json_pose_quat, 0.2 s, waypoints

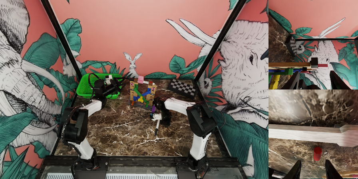R 255 -193 36, -12 -27 -96, 94 -34 -3, 43. L 454 124 276, 63 -78 1, -1 0 100, 55. Camera -122 54 879, 64 0 -77, 1 -100 1
{"right": {"position": [0.255, -0.193, 0.036], "rotation": [0.075, 0.807, 0.571, -0.130], "gripper": 0.043}, "left": {"position": [0.454, 0.124, 0.276], "rotation": [0.668, 0.665, 0.232, 0.238], "gripper": 0.055}}

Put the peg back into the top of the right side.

{"right": {"position": [0.263, -0.195, 0.024], "rotation": [0.084, 0.814, 0.563, -0.118]}, "left": {"position": [0.454, 0.124, 0.277], "rotation": [0.668, 0.666, 0.233, 0.238], "gripper": 0.056}}
